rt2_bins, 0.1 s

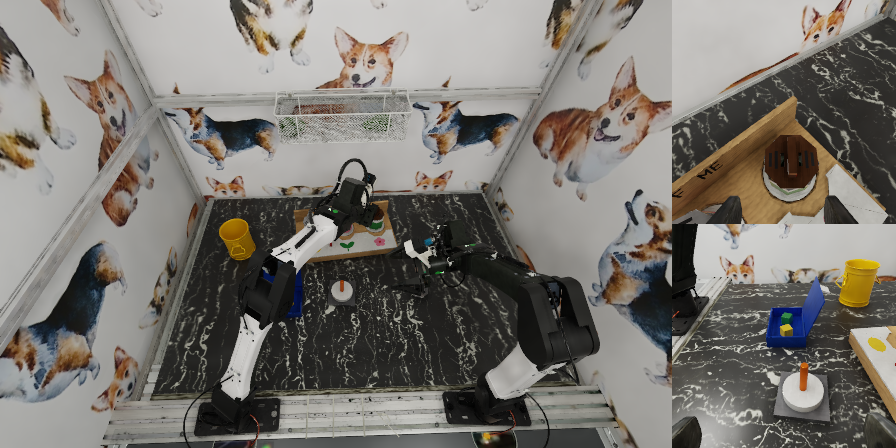R 300 -95 173, -3 98 -22, 100 3 0, 90. L 537 -53 168, 68 -48 -56, -57 -82 1, 49. Camera -119 58 878, 64 -1 -77, -3 -100 -1

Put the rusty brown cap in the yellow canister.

0 128 128 128 128 128 128 1 136 120 128 126 124 128 115
